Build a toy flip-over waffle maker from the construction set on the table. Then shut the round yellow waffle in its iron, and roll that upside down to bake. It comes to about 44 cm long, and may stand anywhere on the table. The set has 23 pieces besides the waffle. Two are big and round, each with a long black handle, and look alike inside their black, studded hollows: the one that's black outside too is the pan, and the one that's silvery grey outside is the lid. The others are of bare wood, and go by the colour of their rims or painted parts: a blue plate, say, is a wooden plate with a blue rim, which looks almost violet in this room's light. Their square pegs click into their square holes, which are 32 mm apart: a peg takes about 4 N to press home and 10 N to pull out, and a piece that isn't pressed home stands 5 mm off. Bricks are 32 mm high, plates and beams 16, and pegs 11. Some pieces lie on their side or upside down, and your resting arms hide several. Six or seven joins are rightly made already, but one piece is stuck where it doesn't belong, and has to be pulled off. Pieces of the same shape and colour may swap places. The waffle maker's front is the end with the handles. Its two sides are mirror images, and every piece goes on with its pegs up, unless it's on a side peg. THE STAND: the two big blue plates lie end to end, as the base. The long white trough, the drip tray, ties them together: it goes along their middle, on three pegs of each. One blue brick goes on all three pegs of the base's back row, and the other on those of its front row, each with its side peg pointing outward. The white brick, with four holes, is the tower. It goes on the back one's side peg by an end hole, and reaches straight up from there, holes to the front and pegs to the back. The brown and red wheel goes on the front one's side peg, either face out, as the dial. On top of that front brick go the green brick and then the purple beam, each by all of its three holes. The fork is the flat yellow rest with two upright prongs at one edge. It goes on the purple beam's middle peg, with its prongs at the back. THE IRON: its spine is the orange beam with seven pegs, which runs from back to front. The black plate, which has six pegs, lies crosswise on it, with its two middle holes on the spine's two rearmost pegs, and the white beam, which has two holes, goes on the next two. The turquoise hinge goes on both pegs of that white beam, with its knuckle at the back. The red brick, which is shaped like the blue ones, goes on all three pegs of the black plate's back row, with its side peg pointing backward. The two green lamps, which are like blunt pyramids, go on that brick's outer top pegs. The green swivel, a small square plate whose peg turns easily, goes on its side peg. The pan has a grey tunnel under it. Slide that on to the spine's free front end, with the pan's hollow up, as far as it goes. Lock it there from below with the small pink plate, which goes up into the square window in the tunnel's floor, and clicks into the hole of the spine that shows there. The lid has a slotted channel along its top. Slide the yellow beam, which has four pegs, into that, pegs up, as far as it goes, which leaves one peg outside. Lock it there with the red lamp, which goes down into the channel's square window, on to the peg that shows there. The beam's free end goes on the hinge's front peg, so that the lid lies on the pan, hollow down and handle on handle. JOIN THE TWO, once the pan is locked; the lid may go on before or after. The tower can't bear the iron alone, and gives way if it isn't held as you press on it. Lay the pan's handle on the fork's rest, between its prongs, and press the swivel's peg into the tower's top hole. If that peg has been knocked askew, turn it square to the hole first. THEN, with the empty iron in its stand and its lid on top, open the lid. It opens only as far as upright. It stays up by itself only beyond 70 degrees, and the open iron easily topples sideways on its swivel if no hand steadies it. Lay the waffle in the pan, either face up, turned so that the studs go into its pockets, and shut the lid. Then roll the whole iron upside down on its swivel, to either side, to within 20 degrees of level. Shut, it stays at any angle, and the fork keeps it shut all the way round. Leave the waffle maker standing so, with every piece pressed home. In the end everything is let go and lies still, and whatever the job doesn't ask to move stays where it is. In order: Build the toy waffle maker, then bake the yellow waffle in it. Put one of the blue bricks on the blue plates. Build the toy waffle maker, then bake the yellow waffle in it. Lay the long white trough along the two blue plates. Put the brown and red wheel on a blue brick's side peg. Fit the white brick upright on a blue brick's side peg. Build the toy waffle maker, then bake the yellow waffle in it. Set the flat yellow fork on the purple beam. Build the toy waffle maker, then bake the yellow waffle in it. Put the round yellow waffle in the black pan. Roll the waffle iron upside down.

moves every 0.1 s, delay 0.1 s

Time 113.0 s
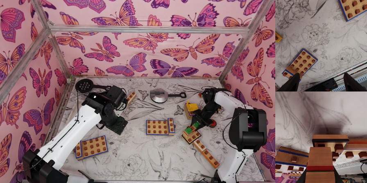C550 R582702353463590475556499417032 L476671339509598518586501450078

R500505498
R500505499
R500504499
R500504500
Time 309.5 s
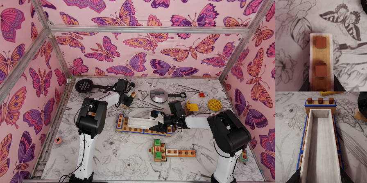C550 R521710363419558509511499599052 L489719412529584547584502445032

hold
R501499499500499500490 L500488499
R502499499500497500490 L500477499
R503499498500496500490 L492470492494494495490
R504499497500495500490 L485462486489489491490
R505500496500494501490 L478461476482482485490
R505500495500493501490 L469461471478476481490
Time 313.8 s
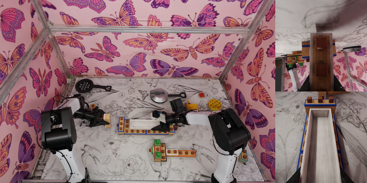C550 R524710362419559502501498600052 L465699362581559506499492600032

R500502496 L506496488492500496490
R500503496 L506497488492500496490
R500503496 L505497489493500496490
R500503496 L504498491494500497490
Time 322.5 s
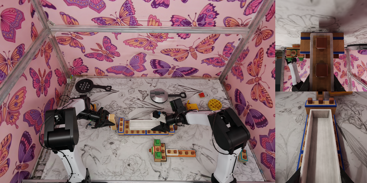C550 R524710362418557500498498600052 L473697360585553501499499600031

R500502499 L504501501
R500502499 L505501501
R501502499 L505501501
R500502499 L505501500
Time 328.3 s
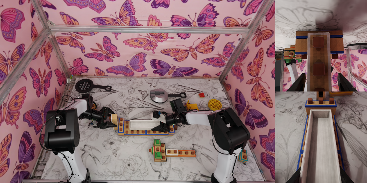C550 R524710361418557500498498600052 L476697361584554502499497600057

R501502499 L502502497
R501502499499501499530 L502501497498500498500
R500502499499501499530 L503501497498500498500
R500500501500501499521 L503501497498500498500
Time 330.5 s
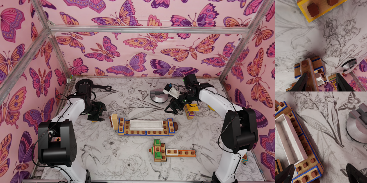C550 R550688382446583514554522581091 L457698372537589528513466593046

R578471518486547476500 L458492574533480530500
R581472511488548476500 L457488575534478527500
R583472506490548476500 L457488574534476524500
R578488500492544478500 L458491570532475521500
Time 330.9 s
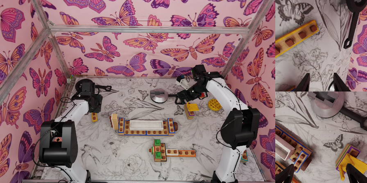C550 R569682387471594517585518549091 L446695392504581559511441580042

R571501499495540479500 L459492564531475519500
R551519499498529484500 L463490555531475516500
R534529502501519489500 L467488549532475515500
R522524509506512492500 L481501542530477512500
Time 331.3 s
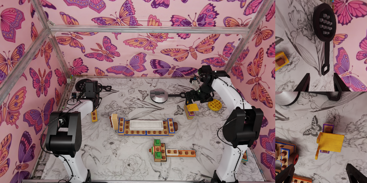C550 R585687383491599509598507519091 L434693410475560576507422563042

R516512520511508495500 L494515536527479509500
R514496525513507495500 L508530528519485506500
R513488524513506496500 L516535522513490503500
R513485521511506496500 L507520522511494501500
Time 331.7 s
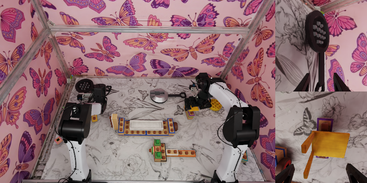C550 R586696382493599507599506515091 L434702420458542580505413549042

R513486517510506496500 L496507526510495501500
R513486515509506496500 L493499520508497501500
R514486514508506496500 L493500513505497501500
R514485514508506496500 L494506505502498501500
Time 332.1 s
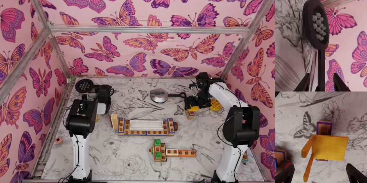C550 R586697383493599509599505515091 L436703426456536582504409542042

R514485514508506496500 L496509504
R513485514508505496500 L496509504
R513485514508505496500 L496509504
R513485514508505496500 L496509504
R514485514508506496500 L496509504
R514485514508505496500 L496509504
R511485513508505496500 L497508503
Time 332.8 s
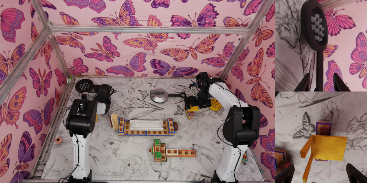C550 R586697383494599510599505515091 L435704426455535582504409541042

R510485512508504497500 L498505501
R510485512507504497500
R509485511507504497500
R509485511507504497500
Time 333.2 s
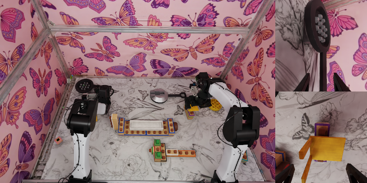C550 R586697384495599510599504514091 L435705427454535582504409541042

R509485511507504497500
R509485511507504497500
R509485511507504497500
R509485511507504497500
R509485511507504498500
R509485511507504498500
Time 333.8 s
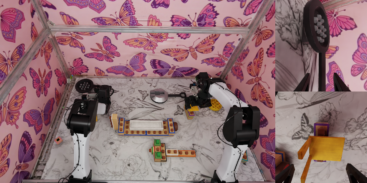C550 R587697384495599511599503514091 L435705427454534582504409541042

R508486510506503498500
R507486510506503498500
R506485510506502498500
R506486509506502498500
R506486509506502499500
R506486509506502499500
R506486509506502499500
R505496512506503498500 L496503510
R504505516506503497500 L491507520499501501500
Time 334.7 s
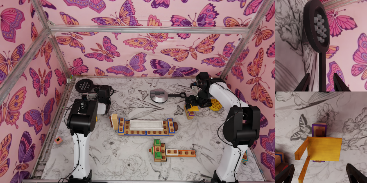C550 R588696385496599512599502513091 L434705427454534582504409541042

R504513516505503497500 L489510524
R503521513503502498500 L489513521497501500500
R504525508 L494512515497502500500
R503524506 L498511512497503499500
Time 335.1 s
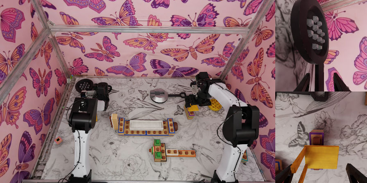C550 R588699388498599516599501511091 L430707435452532581505408539042

R503517506 L500510508497503499500
R503512506 L501509506497503499500
R503509505 L502507504497503499500
R503508503 L503506502497503499500
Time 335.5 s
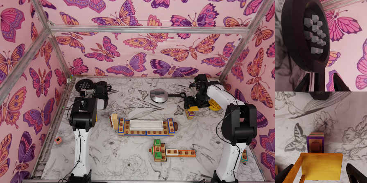C550 R588703389498599516599501511091 L428708438452533581505408540042

R503507501 L504505501498503499500
R504507501 L504505500498502499500
R504507500 L504505500498502500500
R503507500 L504505500498502500500
R503507500 L504505500498502499500
R503506500 L504505500
R504506500 L504504500
R503506500 L504504500
R503507500 L504504500
R503506500 L504504500
R504506500 L504504500
R504506500 L503504500
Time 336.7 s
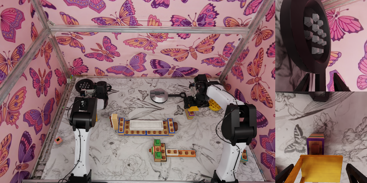C550 R588703390498598517599501511091 L428709438453534581505409541042

R504506500 L503503500
R503506500 L502502500
R502506500
R502504500
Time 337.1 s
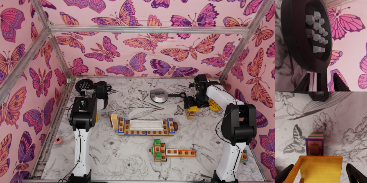C550 R588704390498599517599500511091 L429709438454535582505409542042

R501503500
R501502500
R501503500
R501502500
R501502499
R501503499
R501502499
R501502500
R501501500500501499460 L500500500500500500460
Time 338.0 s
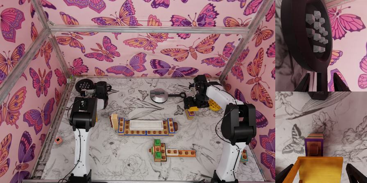C550 R588704390499599516599500511091 L429709438454535582505409542042

R501501500500501499460 L500500500500500500460
R501501500500501499478 L501500500500500501480
R502501500500501500486 L500501499499500501484
R502501500500501500486 L500501499499500501483
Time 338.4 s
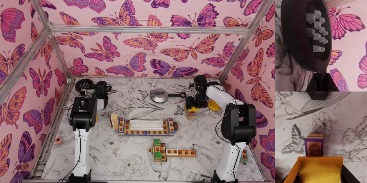C550 R588704390499599516599499511066 L429709438454535582505409541017

R502501500500501499486 L500501499499500501484
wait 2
R502501500
R502501500
hold
R501501500
hold
R502501500
R502492500 L499491499
R502483500 L499481499
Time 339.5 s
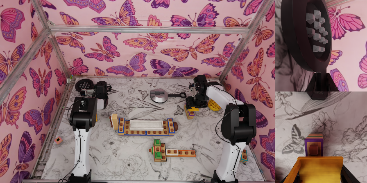C550 R588704390499599516599500510066 L429709438454535582505409541017

R491470495 L507472499499507499490
R480457491501501501490 L516462498498513499490
R461453480501502502490 L530463495499525498490
R448451469502503502490 L541465493501534498490
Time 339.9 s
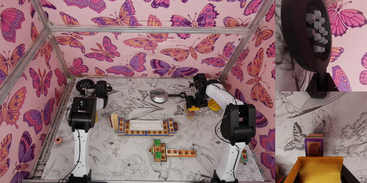C550 R587701388501599514600498509066 L432708437460540583508412546017

R443450460503504503490 L549471488503540497490
R446453455503506503490 L553473485505543497490
R453461449502507503490 L556469480509545497490
R458468445501509502490 L560466476511546497490
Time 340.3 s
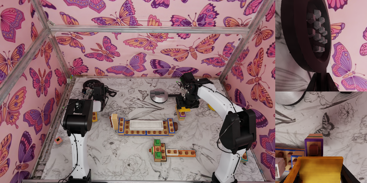C550 R568689378500599516600499508066 L444708430491546588522414547017

R467478450500508501490 L557467473512543497490
R475484458501508502490 L551466473513539497490
R489495475502507502490 L536472482513528497490
R498503487502505501490 L523478490512519497490
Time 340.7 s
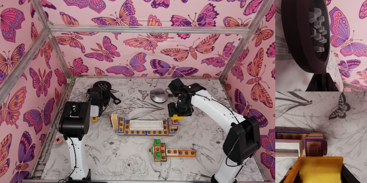C550 R556686363501599514600499504066 L458707421526544586534413535016

R500500498503503502490 L513478498511511498490
R498493502505501502490 L507477501510507498490
R497489503505500503490 L503478503510504499490
R498489501504500502490 L501479503509503499490
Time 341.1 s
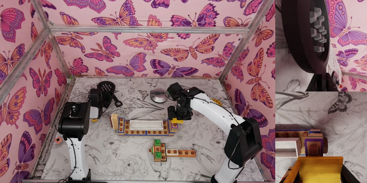C550 R556689361502599513600498500066 L463707418536541584536411529016

R497489501504500502490 L500480503508502499490
R498489500504500502490 L500481503508502499490
R498489500503499502490 L500481503508501499490
R498488499503499502490 L500481503508501499490
